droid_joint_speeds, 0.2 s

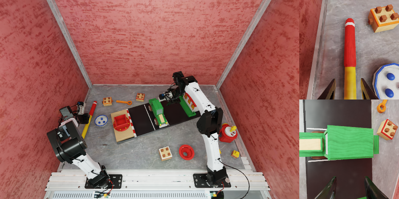R joints 19 134 137 -78 -25 -90, 453 -72 155, 8 47 -88, 91 31 26, 44. L joints 36 102 57 -6 25 28, 394 496 64, 71 -2 -71, -2 -100 0, 40. Camera -119 58 886, 63 -1 -78, -1 -100 1

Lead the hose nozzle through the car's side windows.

[0.00, 0.00, 0.00, 0.00, 0.00, 0.00, 0.53, -0.01, 0.01, -0.01, 0.02, -0.01, -0.01, 0.57]
